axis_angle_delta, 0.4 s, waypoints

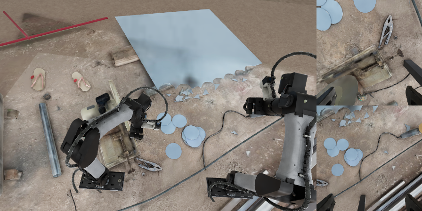R 277 -359 617, 48 -2 -88, -2 -100 1, 93. L 245 141 386, 0 -12 -99, -100 4 -1, 93. Camera -111 44 1224, 52 1 -85, 5 -100 2

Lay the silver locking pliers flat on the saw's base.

left position: -4.0 -2.8 -16.1; rotation: 0.19 0.42 -0.89 10.2
